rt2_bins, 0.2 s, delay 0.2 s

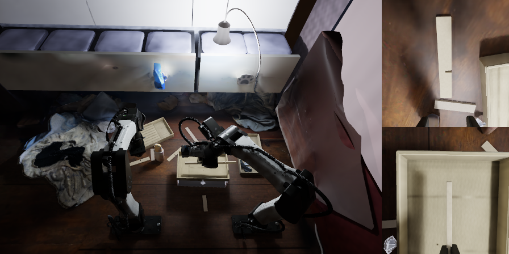R 213 -9 179, 3 40 -92, 100 -1 2, 3. L 301 273 93, -1 5 -100, 95 32 1, 32. Camera -132 49 943, 56 -2 -83, -1 -100 2

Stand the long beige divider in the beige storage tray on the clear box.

0 128 128 128 129 129 128 255 128 128 128 127 128 128 166
